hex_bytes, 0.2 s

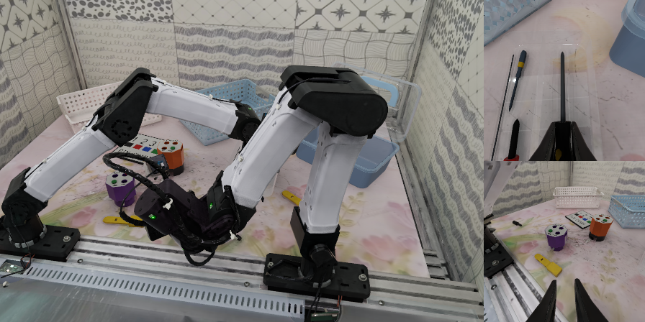R -171 515 568, -52 32 80, 84 0 54, 22. L 57 599 810, 13 75 65, 97 3 -23, 19. Camera 638, 0 59 81, 100 0 0

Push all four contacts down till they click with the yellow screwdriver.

800800800800800800C2C7D980482C7FA8047FBF56
